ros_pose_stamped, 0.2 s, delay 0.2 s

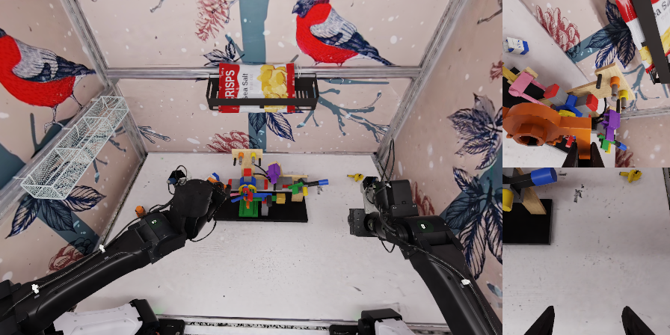R 249 -289 213, 60 0 -80, 0 -100 0, 56. L 311 110 278, 91 -21 -36, 20 -55 81, 9. Camera -120 -6 802, 70 4 -72, 3 -100 -2
right_pose: {position: {x: 0.2494, y: -0.2887, z: 0.2135}, orientation: {x: -0.948, y: 0.001, z: -0.317, w: 0.001}}
right_gripper: {position: 0.0561}
left_pose: {position: {x: 0.3108, y: 0.1102, z: 0.2782}, orientation: {x: 0.757, y: 0.331, z: 0.451, w: 0.338}}
left_gripper: {position: 0.0094}

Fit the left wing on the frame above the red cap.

right_gripper: {position: 0.0569}
left_pose: {position: {x: 0.3010, y: 0.0267, z: 0.3481}, orientation: {x: 0.555, y: 0.426, z: 0.422, w: 0.577}}
left_gripper: {position: 0.0000}
